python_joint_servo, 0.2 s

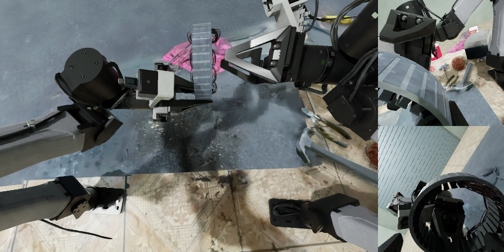R joints 20 72 48 21 -66 54, 258 -48 302, 7 100 -2, 53 -6 -85, 92. L joints -36 79 35 50 54 15, 210 -10 260, -1 -100 5, -94 -1 -35, 17. Camera 52 1 539, 33 5 -94, 6 -100 -3
right.servo_j([0.344, 1.263, 0.835, 0.360, -1.148, 0.934])
right.gripper.move(0.092)
left.servo_j([-0.631, 1.371, 0.616, 0.876, 0.945, 0.263])
left.gripper.move(0.017)

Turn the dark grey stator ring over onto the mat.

right.servo_j([0.206, 1.236, 0.849, -0.154, -1.217, 0.678])
left.servo_j([-0.650, 1.287, 0.670, 0.633, 0.891, 0.434])
left.gripper.move(0.000)
